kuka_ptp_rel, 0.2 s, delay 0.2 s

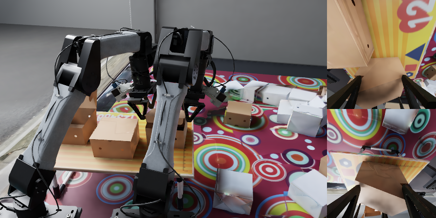R joints -16 124 109 -85 -7 66, 368 -228 102, -13 16 -98, -98 -15 11, 88. L joints -28 135 127 -84 10 -105, 384 -91 96, -11 -14 -98, 97 -22 -7, 87. Camera -430 -195 579, 86 5 -50, 6 -100 0

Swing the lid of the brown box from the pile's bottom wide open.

R: PTP_REL {A1 -0.15, A2 -0.12, A3 -0.04, A4 -0.06, A5 -0.02, A6 -0.18}
R: GRIP(87.9)
L: PTP_REL {A1 -0.06, A2 0.12, A3 0.27, A4 -0.15, A5 0.09, A6 -0.04}
L: GRIP(88.0)
